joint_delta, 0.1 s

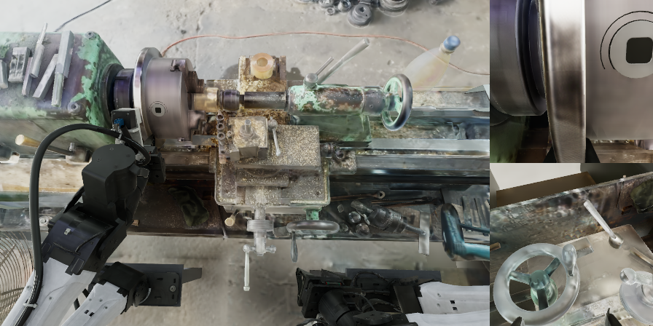R joints 104 70 48 -61 33 -72, 42 -86 1041, 50 25 -83, 4 95 31, 50. L joints -21 49 42 -27 -17 -11, 292 253 1139, 85 -1 -52, -1 -100 0, 13. Camera 63 45 1709, 31 2 -95, 2 -100 -1

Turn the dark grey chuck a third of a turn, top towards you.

R500500500500500500499 L471454303648466516496
